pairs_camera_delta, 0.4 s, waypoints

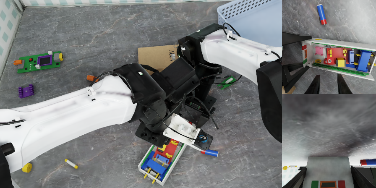R 116 74 724, -25 83 49, 84 44 -32, 72. L 60 90 640, 26 41 88, -46 85 -25, 29. Camera 713, -9 -47 -88

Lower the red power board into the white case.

R: position x=+0 y=+3 z=+2 rotation rx=+4.0 ry=+2.4 rz=-1.7 grip=-10 | L: position x=-7 y=+29 z=+17 rotation rx=+6.0 ry=-10.0 rz=-0.1 grip=+1
